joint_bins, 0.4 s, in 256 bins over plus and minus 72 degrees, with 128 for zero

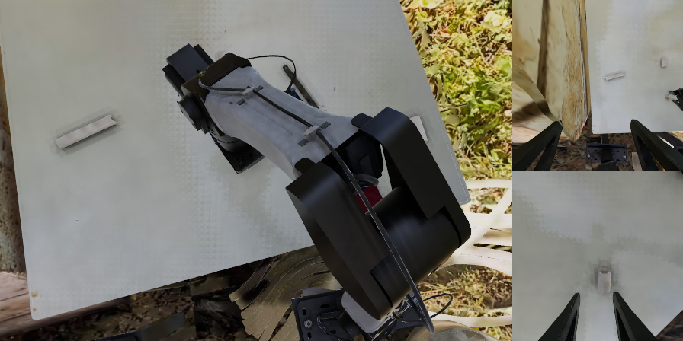R joints 28 107 71 -54 8 95, 303 -97 41, 6 -12 -99, -92 -39 -1, 45. L joints 14 76 99 -83 6 11, 273 279 322, 50 2 -87, 3 -100 -1, 92. Camera 84 -84 669, 27 -4 -96, -19 -98 -2

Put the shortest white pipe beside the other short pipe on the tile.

127 130 125 133 128 127 122 128 128 128 128 128 128 255
